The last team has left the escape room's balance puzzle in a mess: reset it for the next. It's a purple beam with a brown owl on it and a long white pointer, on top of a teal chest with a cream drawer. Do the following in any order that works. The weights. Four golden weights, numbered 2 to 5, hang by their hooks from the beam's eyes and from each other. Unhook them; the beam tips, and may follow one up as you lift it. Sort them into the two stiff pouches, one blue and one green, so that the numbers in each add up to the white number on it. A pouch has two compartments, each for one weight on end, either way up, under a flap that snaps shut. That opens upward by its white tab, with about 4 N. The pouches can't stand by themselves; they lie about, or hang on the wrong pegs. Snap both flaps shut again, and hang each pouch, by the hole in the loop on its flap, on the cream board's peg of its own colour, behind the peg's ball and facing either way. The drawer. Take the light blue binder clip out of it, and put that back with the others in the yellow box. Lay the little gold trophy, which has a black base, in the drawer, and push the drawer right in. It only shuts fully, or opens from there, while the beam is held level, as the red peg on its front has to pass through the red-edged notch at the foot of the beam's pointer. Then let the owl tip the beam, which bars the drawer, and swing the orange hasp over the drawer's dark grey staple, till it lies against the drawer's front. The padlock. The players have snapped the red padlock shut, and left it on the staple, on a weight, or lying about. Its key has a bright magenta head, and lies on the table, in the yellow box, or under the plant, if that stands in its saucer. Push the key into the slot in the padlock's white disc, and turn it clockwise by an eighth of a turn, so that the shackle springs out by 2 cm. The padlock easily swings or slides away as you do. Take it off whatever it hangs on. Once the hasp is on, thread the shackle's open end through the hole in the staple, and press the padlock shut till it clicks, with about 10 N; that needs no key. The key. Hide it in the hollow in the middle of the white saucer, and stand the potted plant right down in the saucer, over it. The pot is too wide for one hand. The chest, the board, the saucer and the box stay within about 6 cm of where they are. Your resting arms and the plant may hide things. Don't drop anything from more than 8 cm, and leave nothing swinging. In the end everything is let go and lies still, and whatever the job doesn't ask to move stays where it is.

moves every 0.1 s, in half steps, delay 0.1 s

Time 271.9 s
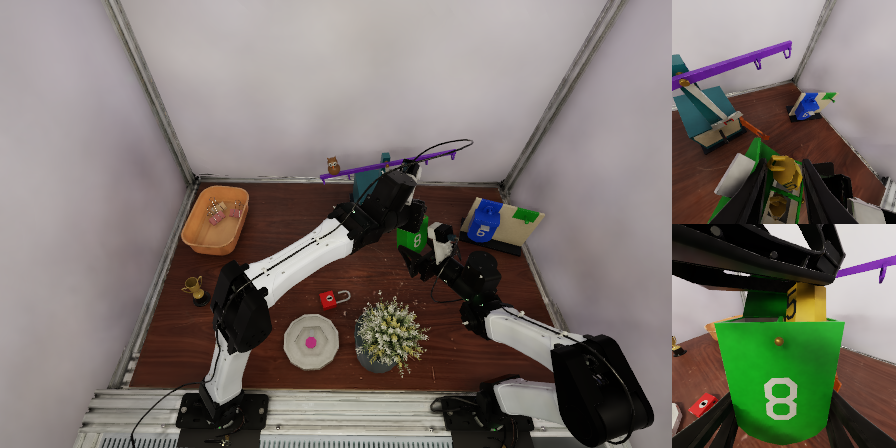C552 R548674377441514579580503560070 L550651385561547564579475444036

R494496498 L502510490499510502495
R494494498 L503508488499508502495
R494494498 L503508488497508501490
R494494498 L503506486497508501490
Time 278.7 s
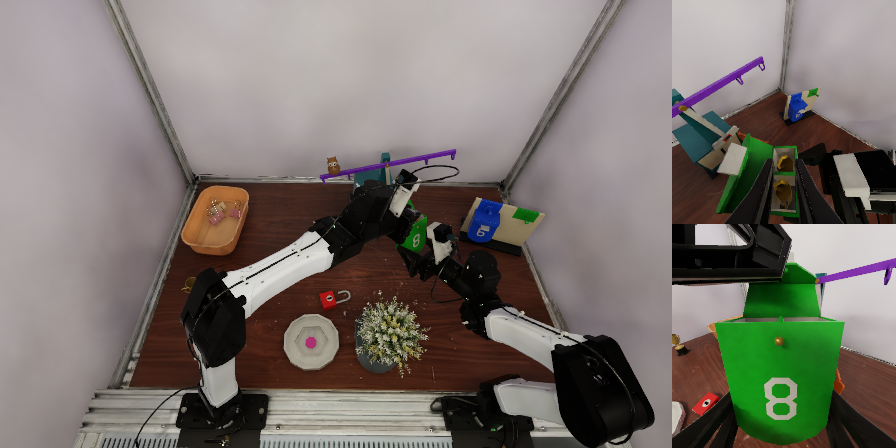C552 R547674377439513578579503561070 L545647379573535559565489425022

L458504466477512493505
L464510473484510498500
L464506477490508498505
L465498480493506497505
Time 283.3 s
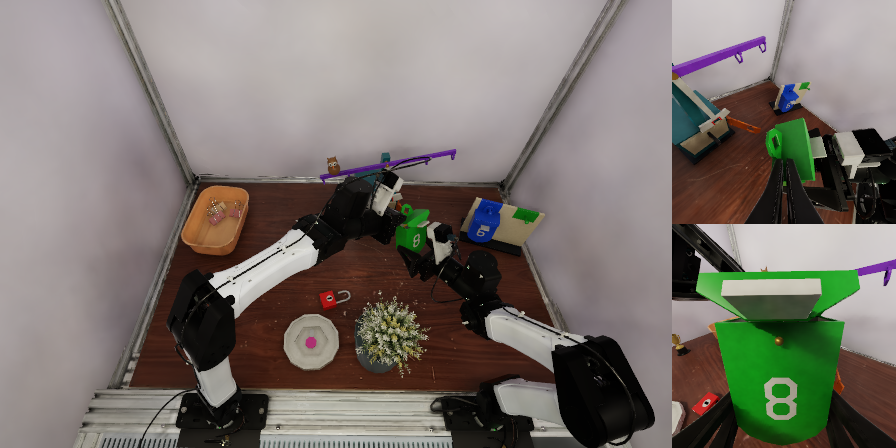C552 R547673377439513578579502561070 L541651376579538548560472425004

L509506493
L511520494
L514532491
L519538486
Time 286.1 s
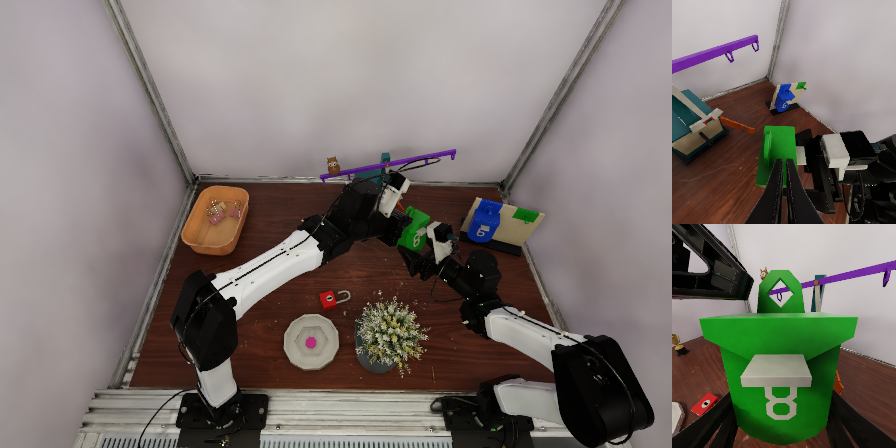C552 R547673377439513578579502561070 L543650375579539548560471425004

L501490503
L499492502
L500496500
hold
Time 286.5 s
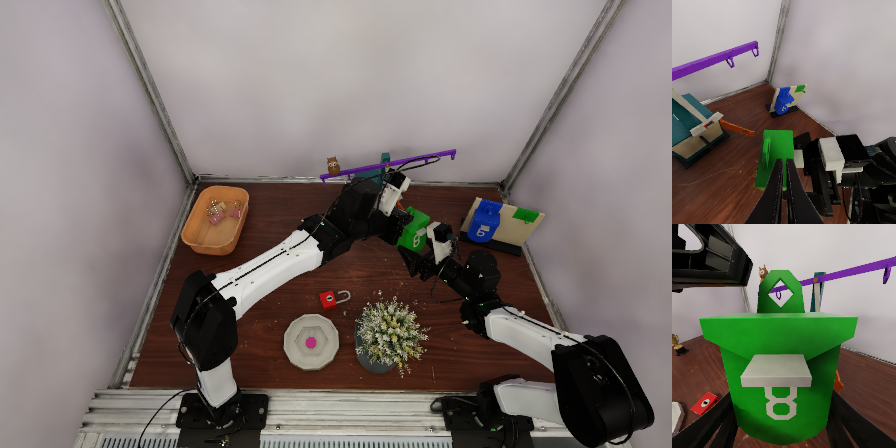C552 R548674377439514578579503561070 L544649375579537548559471425004

hold
hold
hold
hold
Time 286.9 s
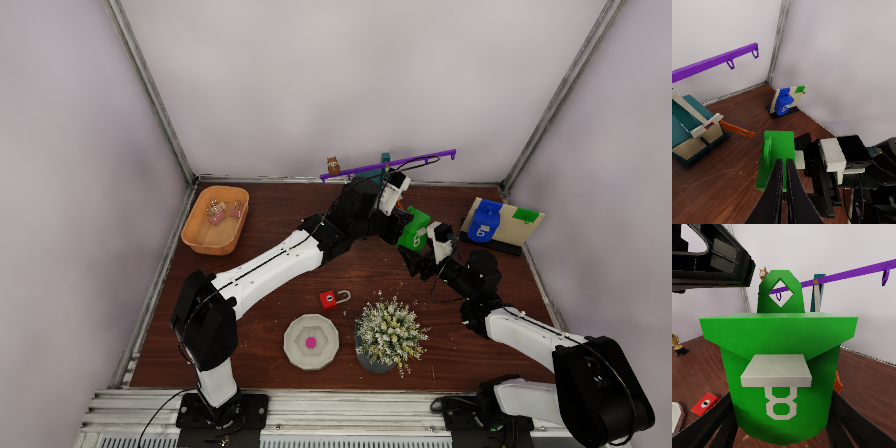C552 R548673377439513578579503561070 L544648375579536549559472425004

hold
R529512503500508500490 L474498490
R558522506500518500490 L450494480501496503500
R564526506500522500490 L444490478
R577528507500526500490 L442486499506488500500
R579522508503528499490 L448498522511482500500
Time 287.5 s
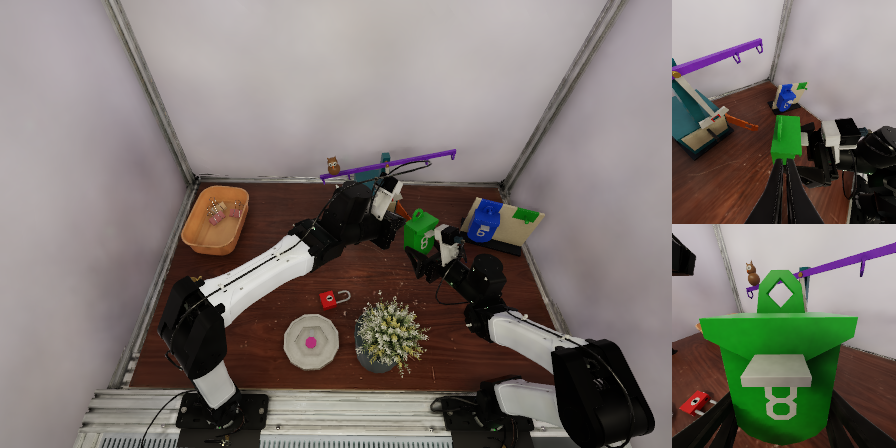C552 R554677378446515582584503555070 L538648373578537550561473425004

R588522507504530500490 L447520537512476503500
R569514506504524500490 L461520532509480504500
R567514505504524500490 L464510537512480503500
R572516507504526500490 L463498539515478500500
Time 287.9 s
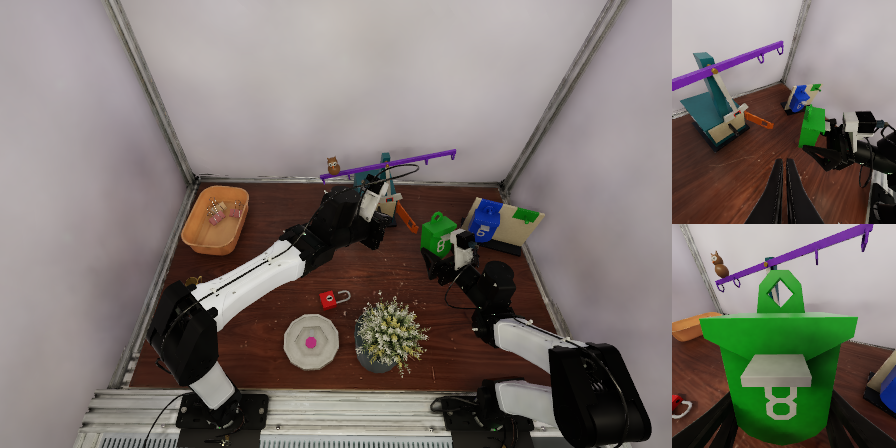C552 R566681379458516589591503542070 L532652377572537558568477430004

R586524506504530500490 L457502548517474500500
R571524507502524501490 L464502537513478499500
R569528506500524500490 L464498537515478500508
R572528507500524500490 L462502541517476500500
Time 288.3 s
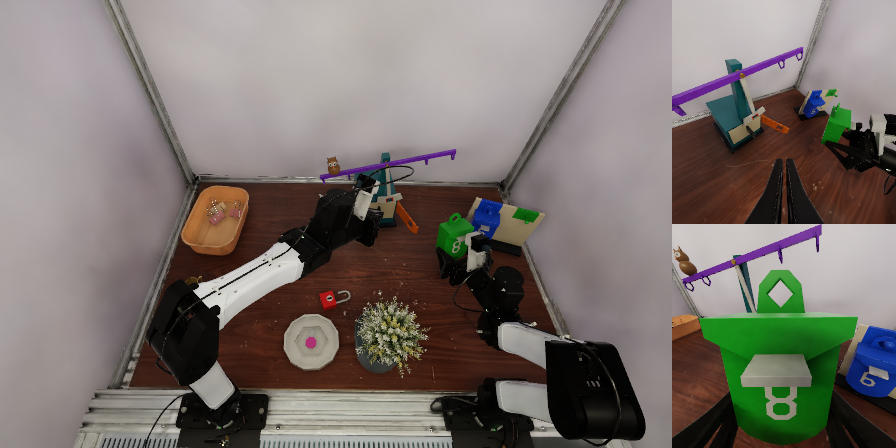C552 R579684380472515595596502528070 L527654383565533569576482437003

R584532505502528501490 L456508547517472500500
R568528503500524500490 L463506539513478501500
R566528503500524500490 L464508542513478501500
R572522503502526501490 L464512546514476501500
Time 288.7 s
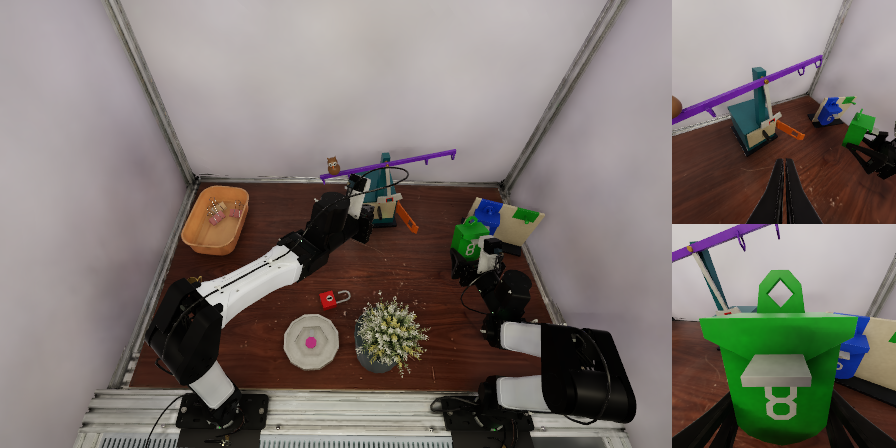C552 R589688381483516597599502516070 L522655388557529577582486444003

R587530504502530501490 L458526550514472503500
R570526502502524501490 L468530541509478504500
R568524501502524501490 L468532543509478504500
R571520500504526500490 L464528546511476504500
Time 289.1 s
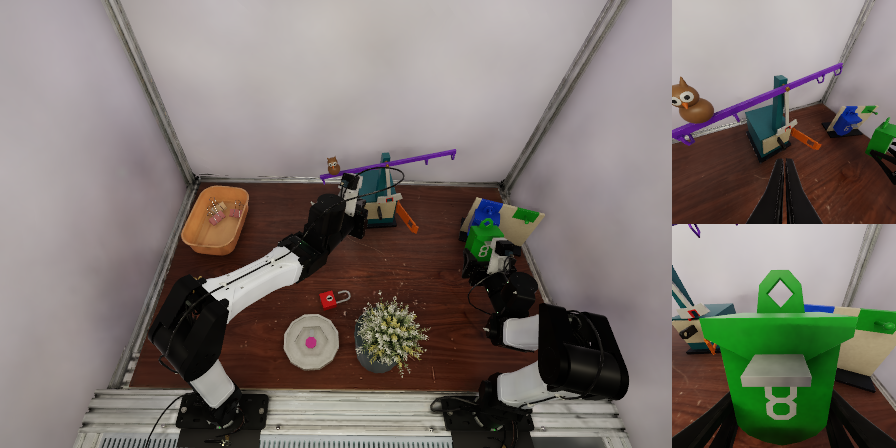C552 R600692382497517598600502503070 L518656393548523584587490453003

R585526502504530500490 L458530552513472505500
R569522500502526501490 L467530541509478504500
R572516503504526500490 L465530540509476504505
R577506507507526499490 L461528543511476504500
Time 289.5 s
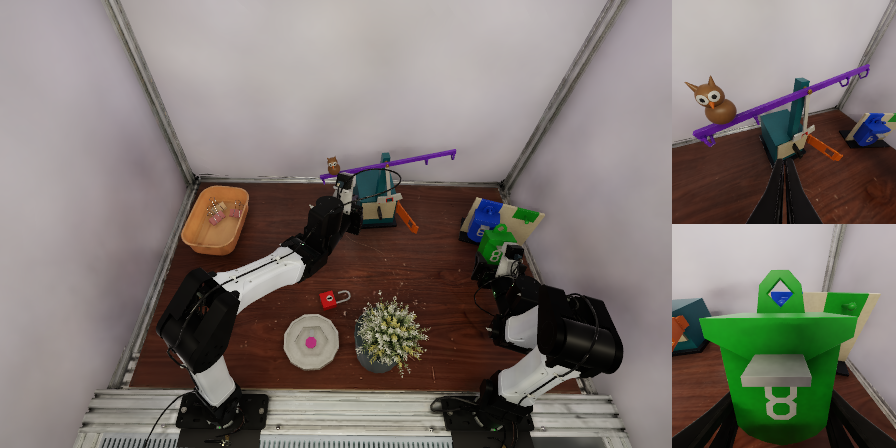C552 R611697382509519598599502490070 L513659399538519590592494462001

R586512511507530499490 L457530548512472503505
R575510506505526498490 L463530539507478503500
R563510510507522499490 L466530536507478503500
R554508515507518499490 L467524534509480504500
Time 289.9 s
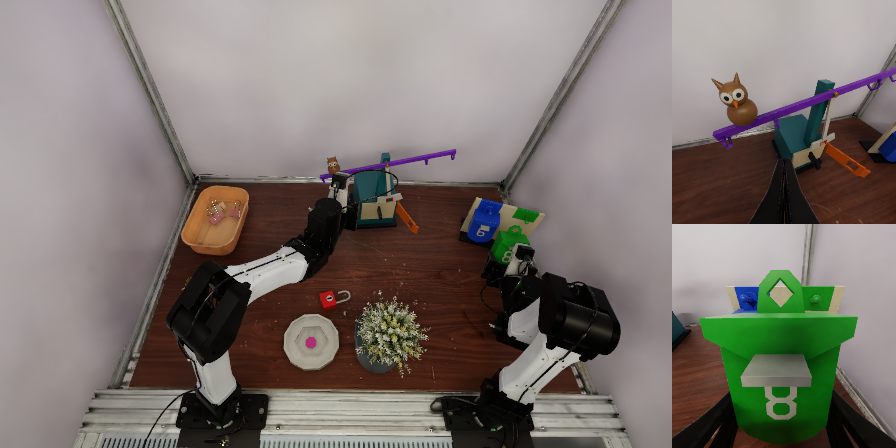C552 R622700384521519596598501478070 L509662405528514595596497472000

R554510517504518500490 L467526534509480504500
R549510513504516500490 L470530531507482505500
R538506507504514500490 L475526525503486503500
R529510509504510500490 L483522515501490503500
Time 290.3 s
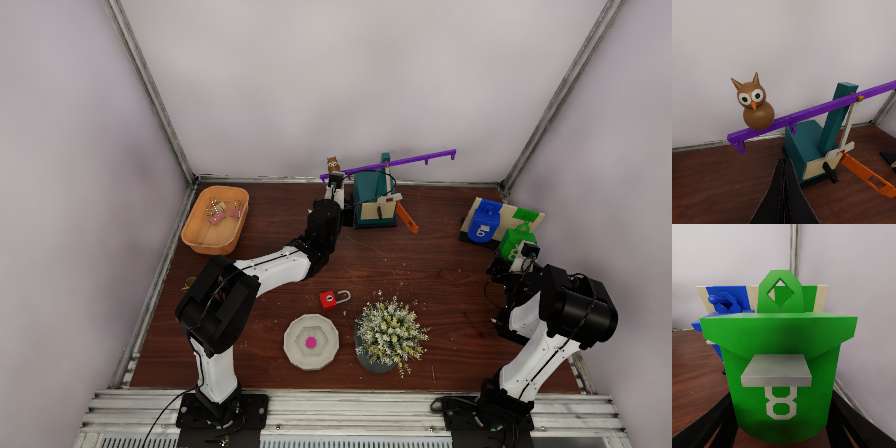C552 R628701387528518594596501471070 L505663410520509598598499480000

R522512511502506501490 L487518510499494502500
R518510514 L493518508
R518508514 L495522507
R516512513 L495522507
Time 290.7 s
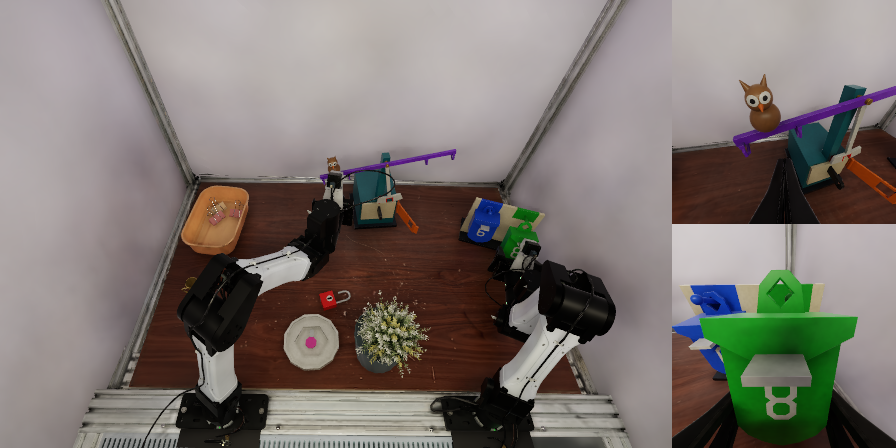C552 R630702389530517594595500470070 L504663410517507598598499483000

R516516513 L495524507
R514518508 L496522505
R512516503 L497514503
R510514497 L497508501
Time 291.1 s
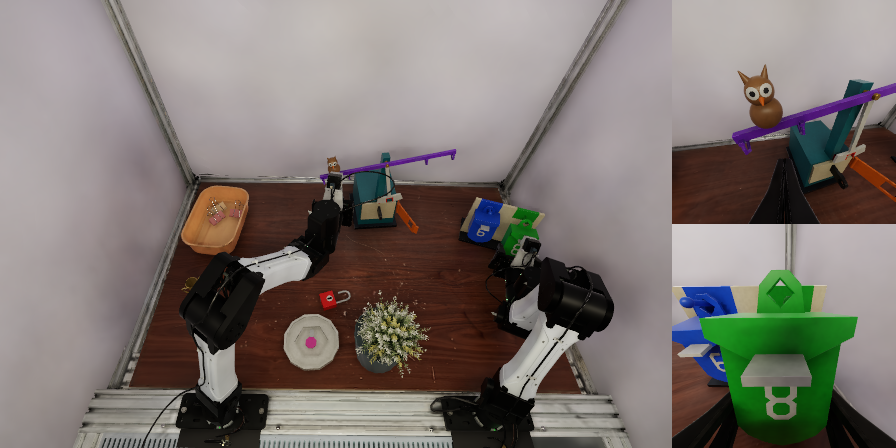C552 R631702391530516594595500470070 L504665411516508598599500484000

R508512497 L498504499
R508514497 L500504500
R510512497 L501504498
R508510497 L501504498
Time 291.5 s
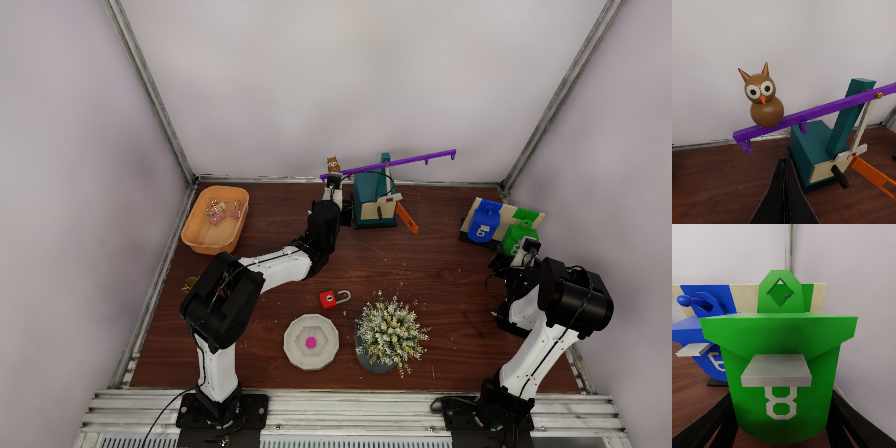C552 R631703391530517594595501469070 L503665411516508598599500484000

R507502499 L500504500
R504496500
R502494501
hold
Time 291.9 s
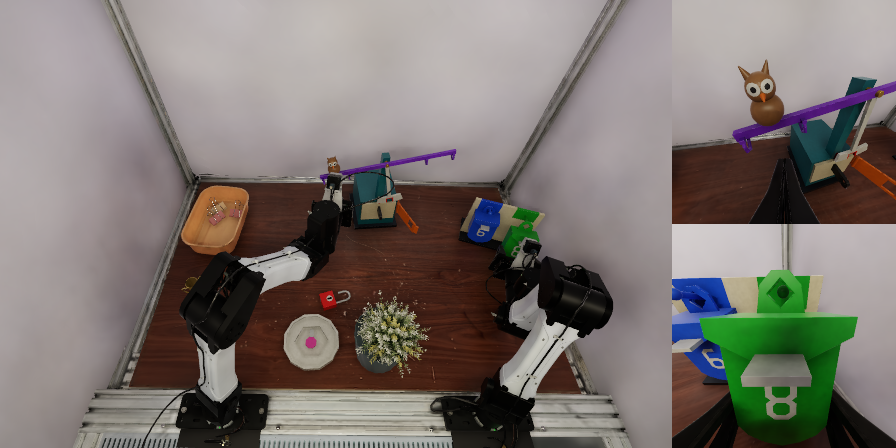C552 R632704391531517593595501468070 L503665411516509598599500484000

hold
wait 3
R502504505
R506504511
R507506516
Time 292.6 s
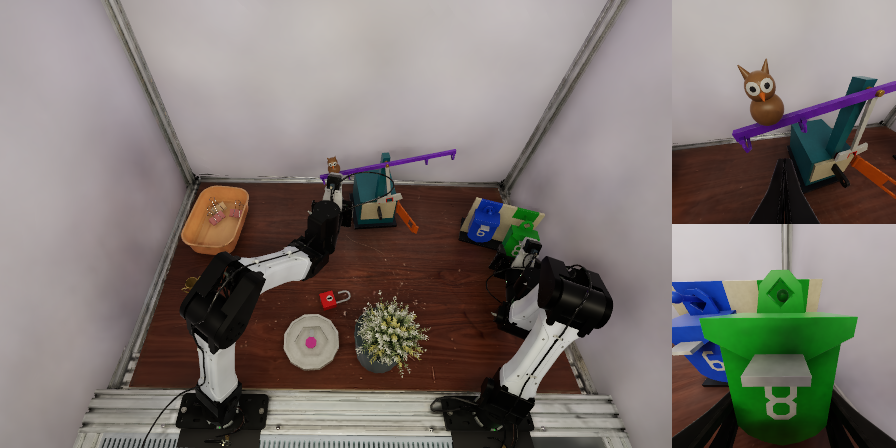C552 R632704391531516594595501468070 L503666411516509598599500484000

R507506516
R504510517
R504512517
R504514517
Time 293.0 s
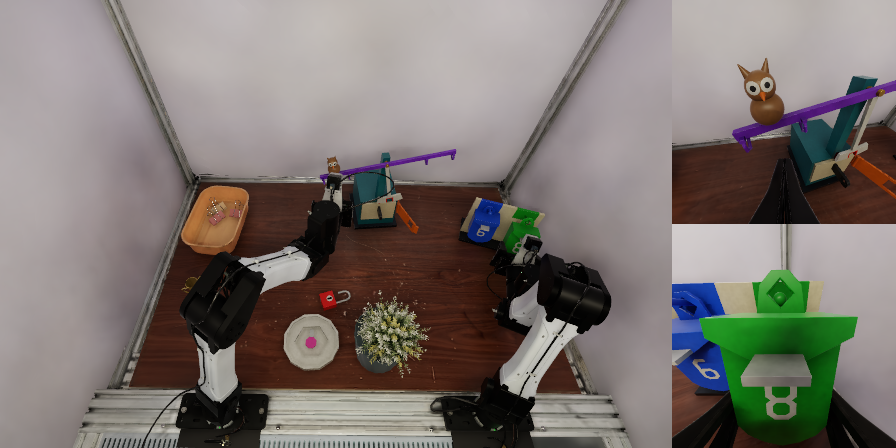C552 R634704395531515594595501468070 L503666411516509598599501484000

R502514516
R502512516
R503512514
R503516514
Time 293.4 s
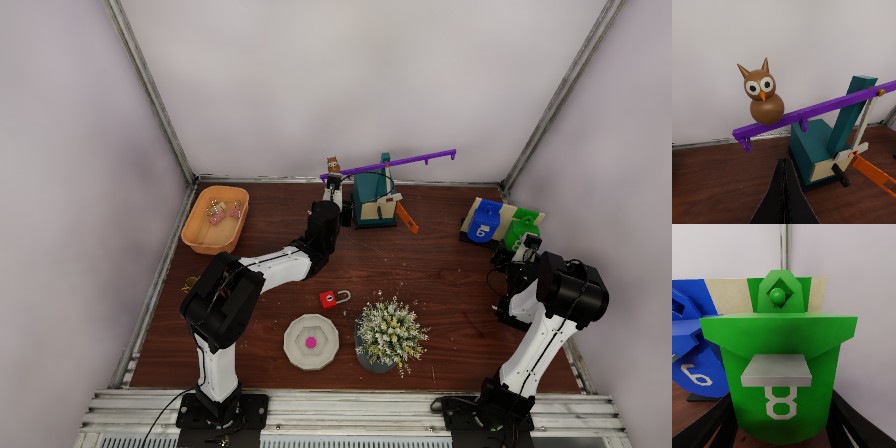C552 R635705397531515594595501468070 L503666411516509598599501484000

R502516512
R500514506
R499512502
R498510499
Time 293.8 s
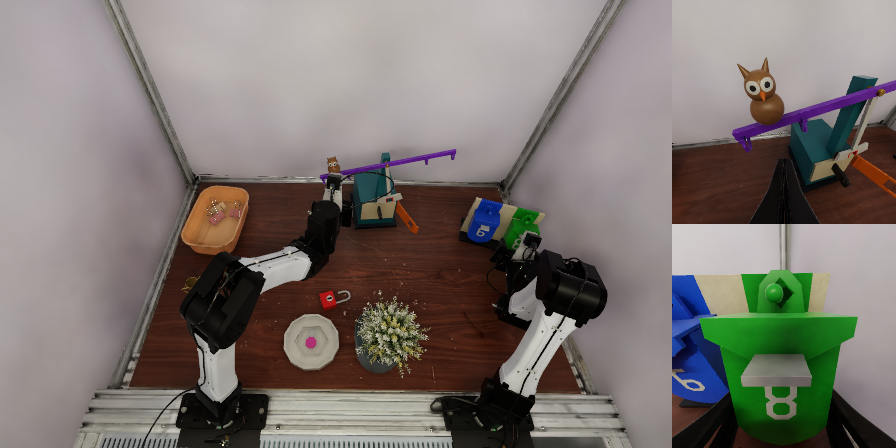C552 R636705398532515594595501468070 L503666411516509598599501484000

R497510501
R496510500
R497510501
R498510499
R498506499
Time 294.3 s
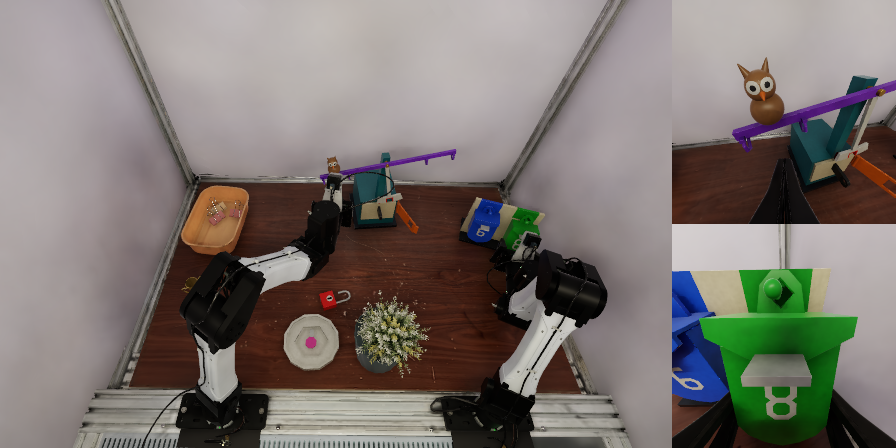C552 R636706398532516593595501468070 L503666411516509598599501484000

R498506499
R498506499
R498504499
R498506499
R498504499
R498504499
R500504500
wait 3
R501502498500500500514
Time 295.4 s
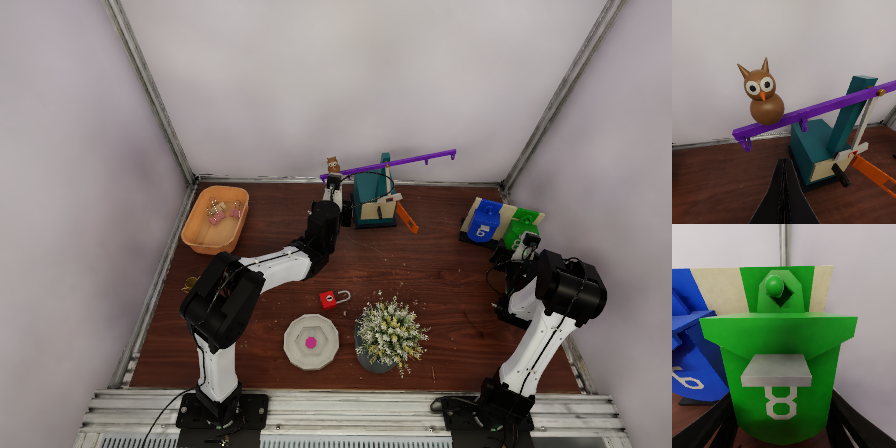C552 R636706398532516593595501468070 L503666411516509598599501484000

R501502498500500500507
hold
R499508497
R499510497
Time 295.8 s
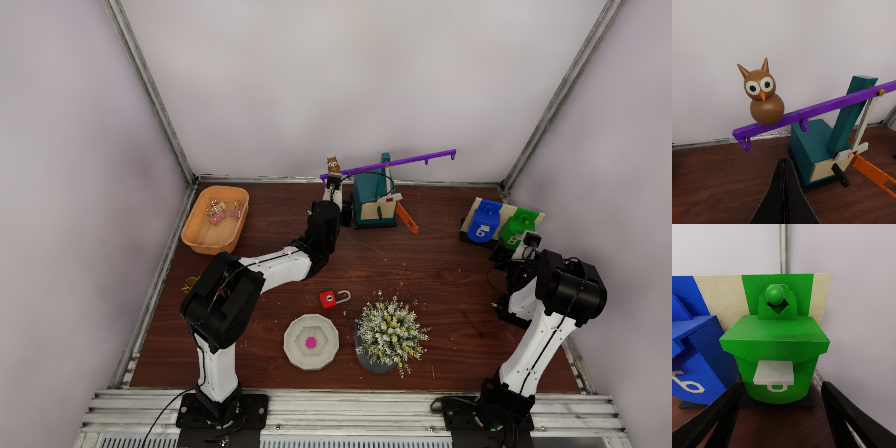C552 R636705399532515594595501468077 L503666411516509598599501484000

R499510497
R500510496
R499510497497500503513
R499510497497500501513
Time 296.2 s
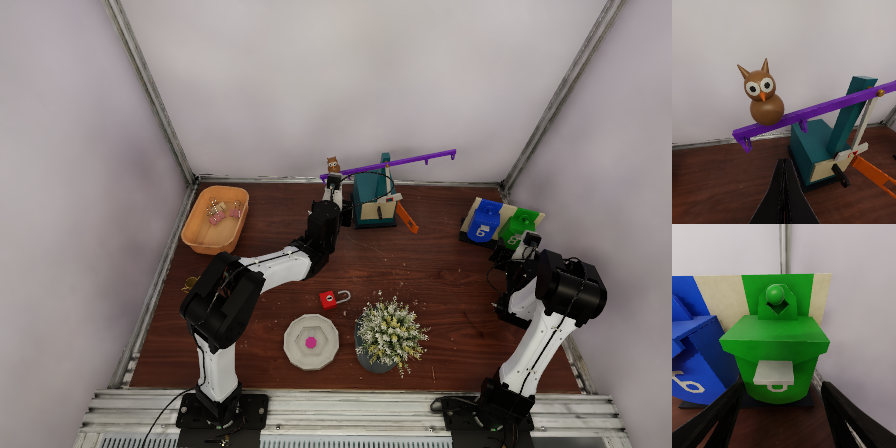C552 R636705399532515594595501468079 L503666411516509598599501484000

R497510497497500501508
R499510497
R499510497
R500510496
R490500472
R482488448
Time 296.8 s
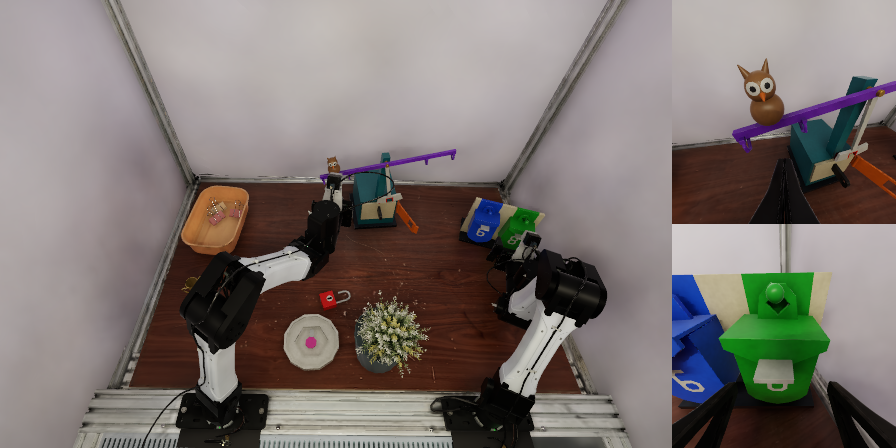C552 R635707398532516593595501468089 L503666411516509598599501484000

R465462437493498495500
R456420444493494484500
R444406469490490477491
R430430487479488472491
